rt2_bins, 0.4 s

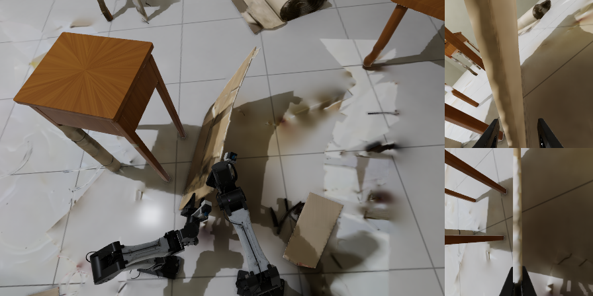R 359 7 303, 55 46 -70, -1 -83 -55, 7. L 280 83 184, 99 7 -14, -3 -78 -62, 43. Camera 24 -176 1267, 42 17 -89, 20 -98 -9

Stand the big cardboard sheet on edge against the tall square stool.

0 128 128 128 128 128 128 255 127 128 127 127 130 128 173
